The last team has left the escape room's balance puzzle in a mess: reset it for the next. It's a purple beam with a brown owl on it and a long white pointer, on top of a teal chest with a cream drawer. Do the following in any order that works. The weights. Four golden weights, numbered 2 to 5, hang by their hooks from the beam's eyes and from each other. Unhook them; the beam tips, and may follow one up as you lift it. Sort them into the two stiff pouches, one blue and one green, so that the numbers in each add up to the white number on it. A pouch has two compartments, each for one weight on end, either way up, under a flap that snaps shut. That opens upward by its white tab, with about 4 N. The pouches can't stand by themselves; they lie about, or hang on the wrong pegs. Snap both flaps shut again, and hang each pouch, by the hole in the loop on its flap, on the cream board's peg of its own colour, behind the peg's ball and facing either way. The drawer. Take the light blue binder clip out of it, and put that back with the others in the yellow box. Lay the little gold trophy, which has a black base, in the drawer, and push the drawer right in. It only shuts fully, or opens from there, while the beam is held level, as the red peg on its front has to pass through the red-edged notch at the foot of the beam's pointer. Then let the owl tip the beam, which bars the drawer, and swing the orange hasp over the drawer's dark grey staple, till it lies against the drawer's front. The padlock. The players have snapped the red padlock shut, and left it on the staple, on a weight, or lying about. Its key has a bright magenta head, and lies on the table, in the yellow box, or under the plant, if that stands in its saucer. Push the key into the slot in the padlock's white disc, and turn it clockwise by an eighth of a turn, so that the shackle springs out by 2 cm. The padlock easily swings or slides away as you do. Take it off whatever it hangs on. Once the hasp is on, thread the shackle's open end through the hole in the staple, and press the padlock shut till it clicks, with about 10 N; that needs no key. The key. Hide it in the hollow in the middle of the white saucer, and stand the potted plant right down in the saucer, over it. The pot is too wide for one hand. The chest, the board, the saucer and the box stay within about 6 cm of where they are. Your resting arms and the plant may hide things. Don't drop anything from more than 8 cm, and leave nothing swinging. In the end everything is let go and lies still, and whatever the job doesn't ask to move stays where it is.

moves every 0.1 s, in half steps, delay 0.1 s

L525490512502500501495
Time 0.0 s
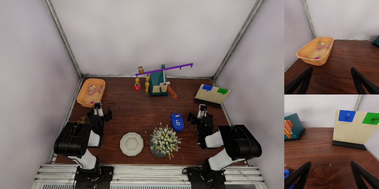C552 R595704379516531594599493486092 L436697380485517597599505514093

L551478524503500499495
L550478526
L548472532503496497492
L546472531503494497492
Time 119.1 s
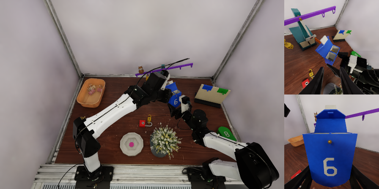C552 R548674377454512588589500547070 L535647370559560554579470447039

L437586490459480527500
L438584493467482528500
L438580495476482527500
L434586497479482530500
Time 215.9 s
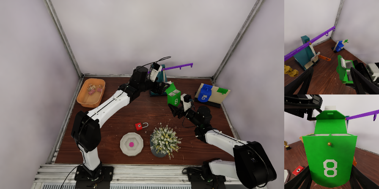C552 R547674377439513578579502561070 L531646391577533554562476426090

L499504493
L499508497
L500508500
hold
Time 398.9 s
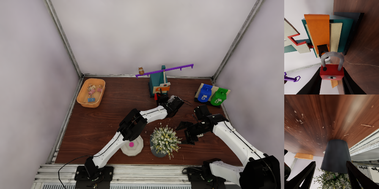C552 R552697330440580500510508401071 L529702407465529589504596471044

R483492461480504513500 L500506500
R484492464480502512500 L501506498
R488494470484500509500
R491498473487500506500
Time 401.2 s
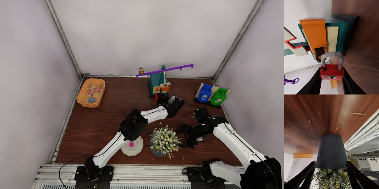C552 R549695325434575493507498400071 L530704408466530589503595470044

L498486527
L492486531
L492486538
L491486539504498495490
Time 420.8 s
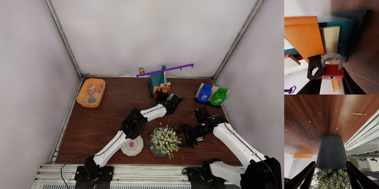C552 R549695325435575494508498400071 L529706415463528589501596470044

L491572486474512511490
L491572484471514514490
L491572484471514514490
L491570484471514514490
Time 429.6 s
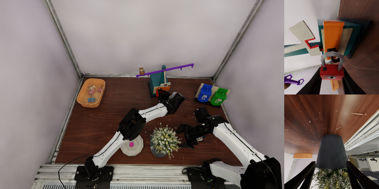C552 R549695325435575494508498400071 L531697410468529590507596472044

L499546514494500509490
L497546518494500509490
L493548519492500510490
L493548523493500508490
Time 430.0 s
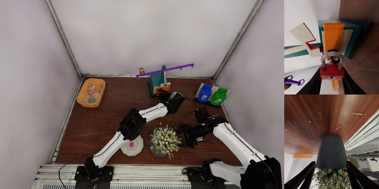C552 R549695325435575494508498400071 L532697411467528590506596472044

L493548523493502506490
L494548521494502504490
L494550521492502503490
L497552514491502505490
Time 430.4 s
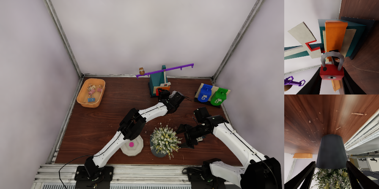C552 R549695325435575494508498400071 L530696413466527590506596473044

L501552509491504507490
L501554509491504505490
L499550508491504505490
L498538506494502504490
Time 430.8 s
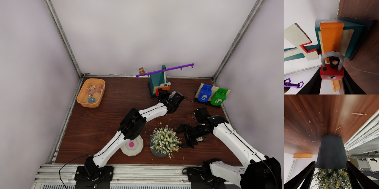C552 R549695325435575494508498400071 L531699413467529590504596471044

L496522505
L500514500
L501508496
L501506496
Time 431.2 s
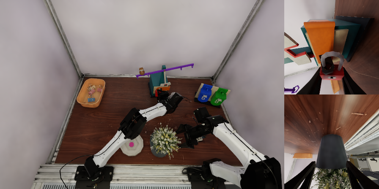C552 R549695325435575494508498400071 L530702414467530590504595470044

L501504496
L501506496
L501504496
L501504496
L500504496
L499504497
L498504499
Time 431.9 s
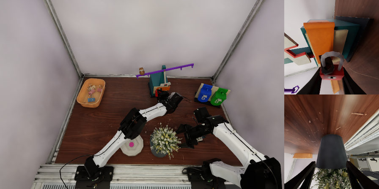C552 R549695325435575494508498400071 L530702414467530590503595470044

hold
hold
hold
hold
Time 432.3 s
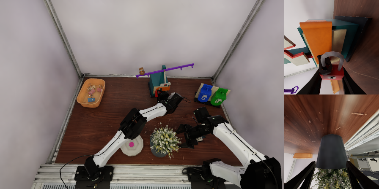C552 R549695325435575494508498400071 L530703414467530589503595469044

hold
L496498499499498502490
L493496497501496503490
L490496498500496504490
L488492497502494505490
L486492499502494505490
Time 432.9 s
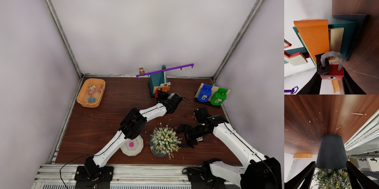C552 R549695325435575494508498400071 L529704414466531589501595468044

L484490498504492506490
L484490498504492506490
L482488497503492508490
L483490495503492508490
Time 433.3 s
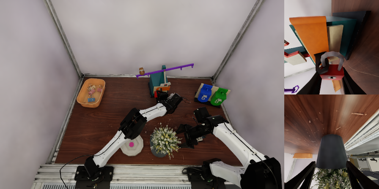C552 R549695325435575494508498400071 L529704413465530589500595468044

L484490496503492508490
L490490498502494505490
L492492499
L494492500
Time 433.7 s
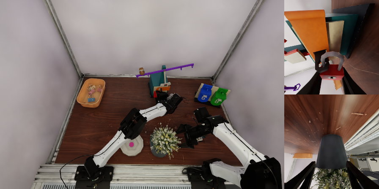C552 R549695325435575494508498400071 L527703413463529588498595468044

L494492500
L496492500
L497494501
L500494500
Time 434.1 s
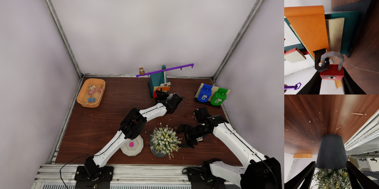C552 R549695325435575494508498400071 L527703413461529588497595468044

L499494502
L502494501
L502496501
L502496501
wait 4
L493500501504498491490
L485502500507496481490
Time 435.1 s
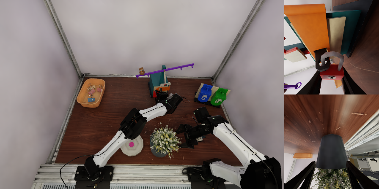C552 R549695325435575494508498400071 L527703413461528588497595468044

L483508500510494476490
L481502499509494471490
L484502498507494471490
L484504498507494471490
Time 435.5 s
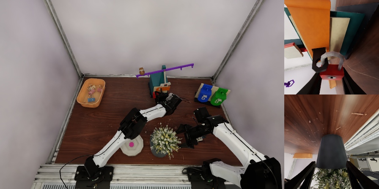C552 R549695325435575494508498400071 L526705413461527588509596475044

L487504499506496468490
L490506498506496468490
L494506500505496465490
L496506500505498465490
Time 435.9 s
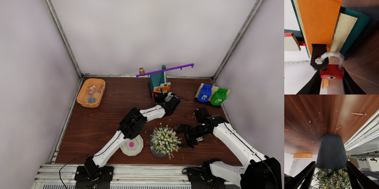C552 R549695325435575494508498400071 L525707412461527588524595482044

L497506501506498464490
L497506501506498464490
L501506503506500464490
L501506503505500465490
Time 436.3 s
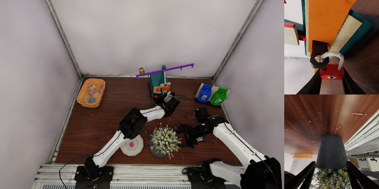C552 R549695325435575494508498400071 L526709412463527589542590490044

L501504503505500465490
L501504503505500465490
L503506503505500465490
L503504503506500464490
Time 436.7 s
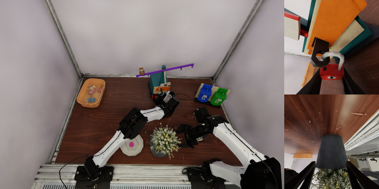C552 R549695325435575494508498400071 L527710413465528589555584495044

L505504504506502464490
L507504505506502464490
L509502506506502464490
L509502506506502464490
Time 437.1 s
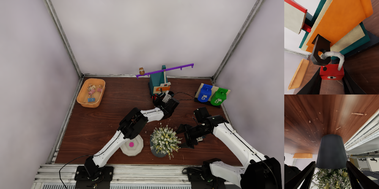C552 R549695325435575494508498400071 L528712413468528590568574501044

L509502504508502464490
L510502506508502462490
L512502507508502462490
L512502507508502462490
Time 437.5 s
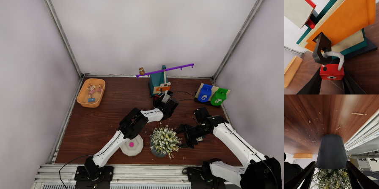C552 R549695325435575494508498400071 L530713413471529591578562505044

L514502508509502461490
L514504508508504462490
L514506508508504462490
L515510506508504462490
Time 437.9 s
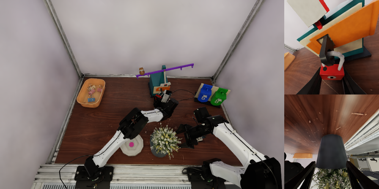C552 R549695325435575494508498400071 L531713414475528593588547509044

L516510509508504462490
L516512509508504462490
L518512509510504463490
L516514509510504463490
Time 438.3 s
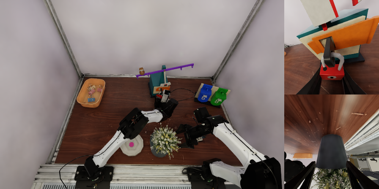C552 R549695325435575494508498400071 L534713415479527594594531512044

L519514507510504463490
L519514507510506465490
L519512507510506465490
L519512506510506463490
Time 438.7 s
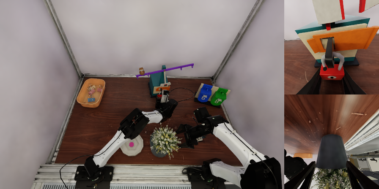C552 R549695325435575494508498400071 L536713416483524596598514514044

L513510505507506473490
L507510503503506482490
L506510500501506492490
L504510500500506496490
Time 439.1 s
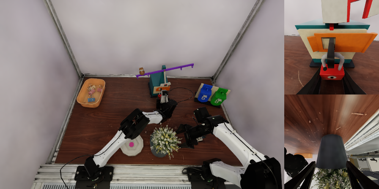C552 R549695325435575494508498400071 L537713416486522596599502514044

L504512501499506497490
L504512501498506499490
L502512501498506499490
L502510501
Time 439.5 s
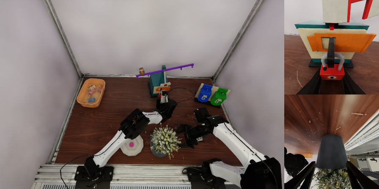C552 R549695325435575494508498400071 L538714416488522597599500513044

L500508500
hold
hold
hold
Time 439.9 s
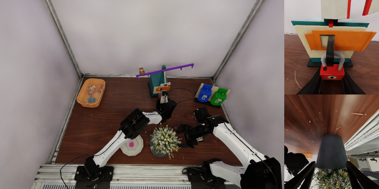C552 R549695325435575494508498400071 L538714416489523597599499511044

hold
L496486499
L493472495497498501490
L496442500504496495490
L500408504511494487490
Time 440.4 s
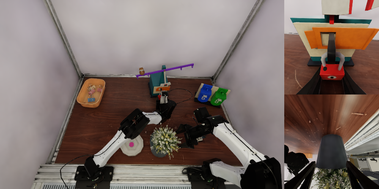C552 R549695325435575494508498400071 L538715416489523597599500511044

L503382510516494481490
L506354513522492477490
L504362512522492477490
L502376512519492480490
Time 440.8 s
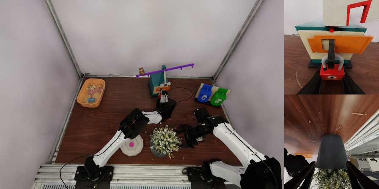C552 R549695325435575494508498400071 L538712416489523597599499511044

L503378510519492480490
L504378510520492478490
L503378510519492480490
L503378510519492480490
L504380510520492478490
L504380512522492477490
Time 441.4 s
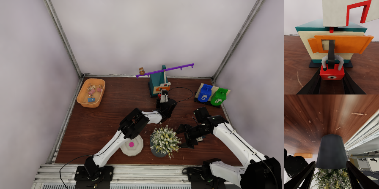C552 R549695325435575494508498400071 L538711416489523597599499512044

L504396510519494480490
L505410509519496480490
L505412509519496480490
L505412509519496480490
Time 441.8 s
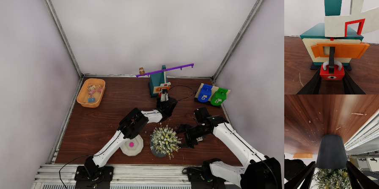C552 R549695325435575494508498400071 L538709417488523597599499513044

L505414509519496480490
L505414509519496480490
L505416509520496478490
L505416509520496478490
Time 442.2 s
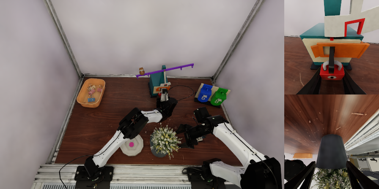C552 R549695325435575494508498400071 L538709417488523596599500513044

L502442505515498484490
L502466501508498490490
L499496497501500496490
L497526492494502504490
L495536491493504506490
L494558489489504511490
L493576486486504514490
L491588484483506515490
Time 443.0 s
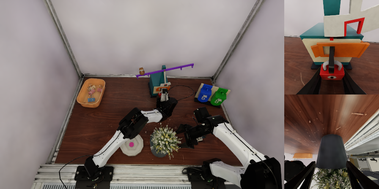C552 R549695325435575494508498400071 L537709416488524596599501512044

L491586486483506515490
L491586484483506515490
L491586484483506515490
L491586484483506515490
L491586484483506515490
L491586484483506515490
L491584486483506515490
L491584486485506516490
L491582486485506516490
L491582486483504517490
L491580486482504519490
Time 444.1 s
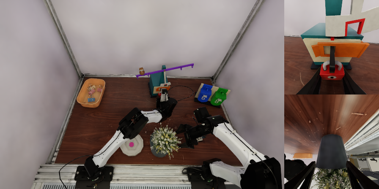C552 R549695325435575494508498400071 L537709416488523597599499512044

L493580486482504519490
L493578486482504519490
L493578486482504519490
L495546491491502512490
L498512499500500500490
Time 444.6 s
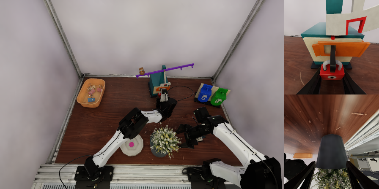C552 R549695325435575494508498400071 L537709416488523596599500512044

L500508500
L502508501
L500512500
L500512500
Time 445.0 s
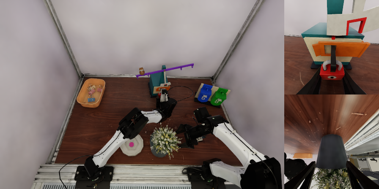C552 R549695325435575494508498400071 L537709416488523597599498512044

L500512500
L500512500
L500512500
L500512500
L501512498
L500512500
L500512500
L501512498
L500510500
L500510500
L500510500
L500510500
L500506500
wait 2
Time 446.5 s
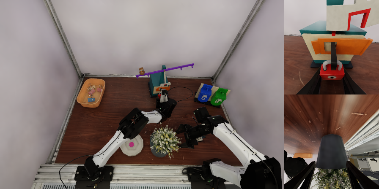C552 R549695325435575494508498400071 L537711416488523597599499512044

hold
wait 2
L500498500500500500514
L500498500499500502505
hold
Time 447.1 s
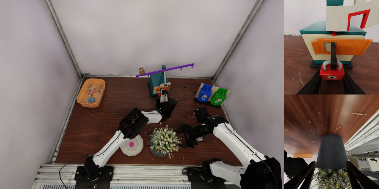C552 R549695325435575494508498400071 L537710416488523597599499512048

hold
L497506497
L497506497
L497506497
L497506497499500502516
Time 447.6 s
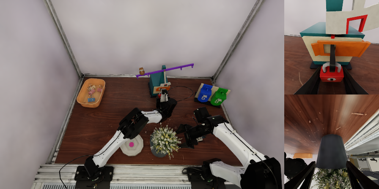C552 R549695325435575494508498400071 L537710416488523597599498512049

L497506497499500502516
L497506497499500502508
L499506497
L499506497
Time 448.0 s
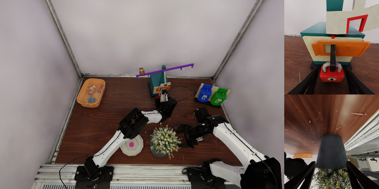C552 R549695325435575494508498400071 L537710416488523597599498513064

L498504499
L501496486499510502500
L505486472499518502500
L511470461501524498500
L521436468506526491500
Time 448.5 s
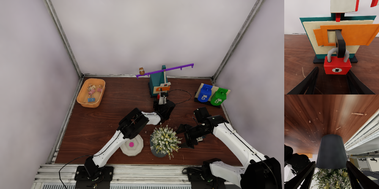C552 R549695325435575494508498400071 L534717413489526596599505510064

L534414475509526484500
L535420482510524485500
L532434485508522486500
L526450484506518490500
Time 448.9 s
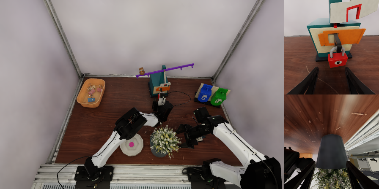C552 R549695325435575494508498400071 L535711409498526597600504501064

L524456482506518491500
L526452483506518491500
L527446481506518490500
L527444485506516490500
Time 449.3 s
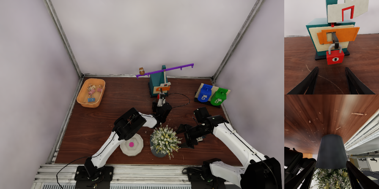C552 R549695325435575494508498400071 L535711406504527596600504494064

L526446489507514488500
L524450494506510490500
L521458496506508490500
L519458497506508491500
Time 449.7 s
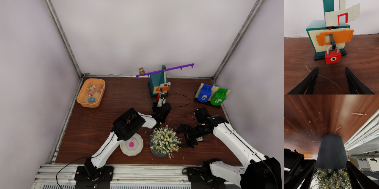C552 R549695325435575494508498400071 L536710405507526596600503492064

L519458497506508491500
L519460497504508491500
L516462498504506491500
L512474498503504493500
